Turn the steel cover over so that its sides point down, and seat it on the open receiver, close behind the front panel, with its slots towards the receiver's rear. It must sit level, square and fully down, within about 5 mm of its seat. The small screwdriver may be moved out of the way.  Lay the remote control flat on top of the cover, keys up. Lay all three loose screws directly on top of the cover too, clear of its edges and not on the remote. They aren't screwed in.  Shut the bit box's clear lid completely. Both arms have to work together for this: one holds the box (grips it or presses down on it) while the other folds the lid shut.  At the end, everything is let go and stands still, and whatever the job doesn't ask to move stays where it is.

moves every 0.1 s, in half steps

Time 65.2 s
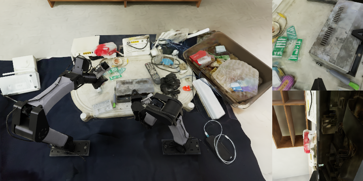C562 R495712365484517597503599484002 L457691370558571539556499417000

R497498503
R497498503
R497498503
R497498503
R497496503
R497496503
R497496501
R497496501
R497496501
R497496501
R496498499 L524510509499498502500
R495500496499500502498 L547522517499494504500
R495500496 L569534527496490505500
R495500496 L580538531495488507500
R497500497 L576534538498484506500
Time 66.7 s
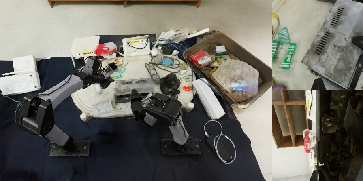C562 R494712365483516597503599484002 L468696372555575537558498418000

R499502496 L573528541500482506500
R499502496 L573530541500480506500
L573530541498480506500
L571538538498480506500
L568540537498482506500
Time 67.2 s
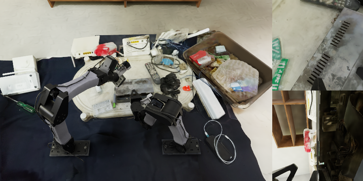C562 R494712365483516597503599484002 L482702378549578539563499423000

L559540532498484506500
L539528522499486504500
L521532514501490503500
L510536508501492503500
L510544508501494503500
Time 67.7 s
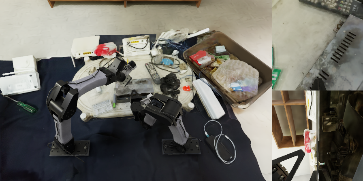C562 R494712365483516597502599484002 L489707382545580541568499427000

L509542503
L506540500
L503536497
L501540496
L498544493
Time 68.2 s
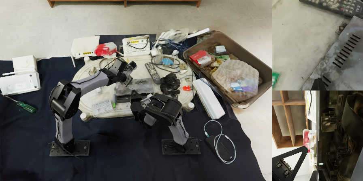C562 R494713365483517597502599483002 L491709383545579542569499428000

L497548490
L495548490
L495548490
L497544490
L497538490
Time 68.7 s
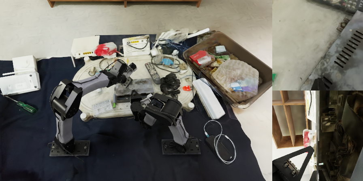C562 R494713365483517597502599483002 L490713383545579542569499428000

L499532491
L497530490
L497530490
L497532490
L497528490
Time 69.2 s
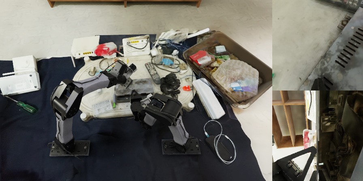C562 R494713365483517597502599483002 L490715382544579542569500428000

L500518494
L498514493
L496514492
L496514492
L494514492
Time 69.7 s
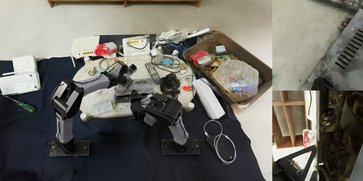C562 R494713365483517597502599483002 L491715383544578543570500428000

L494514492
L494514492
L494512492
L494512492
L494512492
L494512492
R500498500500500500514 L494512492
R500498500500500500513 L494512492
R500498500500500500510 L494512494
L494510494
L496510494
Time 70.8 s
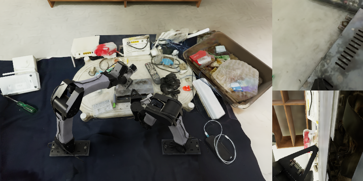C562 R494712365484517597503599484014 L491715383544578543570500428000

L496508494
R501500490 L496508494
R503496480 L498508495
R506494470 L495508496
R508492465 L496508494
R508492465 L496508494
R510492467 L496508494
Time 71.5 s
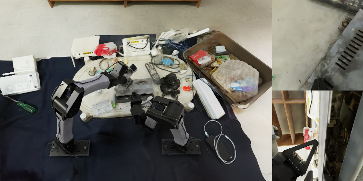C562 R494711359482517597504599484015 L491715383545578543570500428000

R510496478 L496508494
R510498489 L496508494
R510472497 L498486495
R510446497 L501458498
R510432497 L502454505497514501500
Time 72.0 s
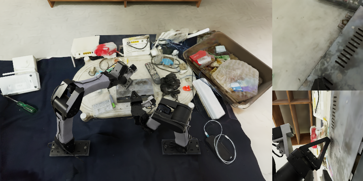C562 R494701357482512598498599487015 L490716382543580541569500428000

R510446497494502494500 L509452512501524498500
R508478496489502488500 L513448522505528493500
R503510499489502483500 L524450528508542488500
R499522502490500486500 L527452537510550484500
R497526501491500488500 L530454540512558483500
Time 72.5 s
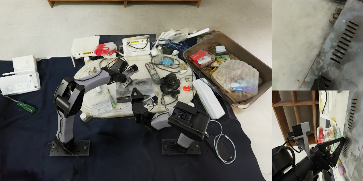C562 R496693357483513598499599487015 L491716382547583529555498417000

R497522501493500491500 L530456542513560481500
R497518503494500494500 L526456535514548484500
R497516503493500495500 L523458530514544484500
R497512503 L522458527514542484500
R497510503 L523458531514544484500
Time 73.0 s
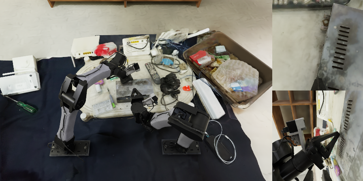C562 R496695357484516597502599484015 L494716386557581516532496405000

R497506501 L520460528514534486500
R499504502 L516462527514534486500
L516460527514536486500
L516460527514530486500
L511460523513522488500
